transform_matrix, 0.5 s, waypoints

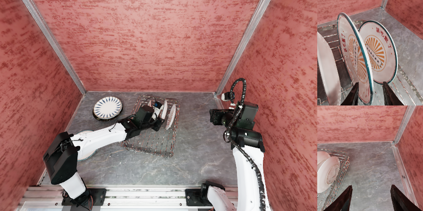R 326 -354 295, 85 -1 -53, -1 -100 0, 59. L 361 -77 165, 57 -58 -58, -63 -77 15, 38. Camera -53 -61 799, 63 -1 -77, 0 -100 1
right matrix: 0.530 -0.010 0.848 0.326 -0.005 -1.000 -0.009 -0.354 0.848 0.001 -0.530 0.295; gripper: 0.059
left matrix: 0.530 -0.625 0.573 0.361 -0.275 -0.766 -0.581 -0.077 0.802 0.151 -0.577 0.165; gripper: 0.038

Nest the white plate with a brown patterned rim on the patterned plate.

right matrix: 0.531 -0.011 0.847 0.326 -0.004 -1.000 -0.010 -0.354 0.847 0.002 -0.531 0.295; gripper: 0.060
left matrix: 0.517 -0.628 0.581 0.364 -0.269 -0.764 -0.586 -0.079 0.812 0.146 -0.564 0.168; gripper: 0.033
